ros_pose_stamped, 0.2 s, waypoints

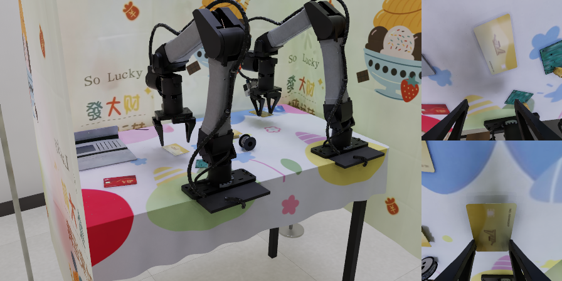R 304 -170 51, -3 0 -100, 2 -100 0, 52. L 209 250 61, -4 -2 -100, -27 -96 2, 75. Camera -823 785 523, 78 -50 -37, -54 -84 0
right_pose: {position: {x: 0.3044, y: -0.1697, z: 0.0508}, orientation: {x: -1.000, y: -0.012, z: 0.013, w: 0.002}}
right_gripper: {position: 0.0523}
left_pose: {position: {x: 0.2090, y: 0.2496, z: 0.0608}, orientation: {x: 0.991, y: -0.135, z: -0.017, w: 0.010}}
left_gripper: {position: 0.0750}

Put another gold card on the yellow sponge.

right_pose: {position: {x: 0.2952, y: -0.1385, z: 0.0670}, orientation: {x: -0.992, y: -0.129, z: 0.004, w: 0.001}}
right_gripper: {position: 0.0471}
left_pose: {position: {x: 0.1977, y: 0.2897, z: 0.0630}, orientation: {x: 1.000, y: -0.022, z: -0.010, w: 0.004}}
left_gripper: {position: 0.0759}
